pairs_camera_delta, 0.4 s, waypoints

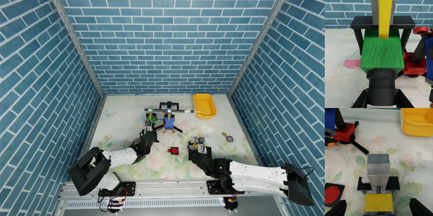R 206 245 815, -13 -31 94, 99 -11 10, 87. L -75 137 872, 9 -47 88, 100 3 -9, 40. Camera 877, 1 -64 -77

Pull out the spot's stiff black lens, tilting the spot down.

R: position x=+0 y=+0 z=+0 rotation rx=+0.0 ry=-0.1 rz=-0.1 grip=+1 | L: position x=-1 y=+4 z=+7 rotation rx=+7.3 ry=-0.4 rz=-0.6 grip=-40
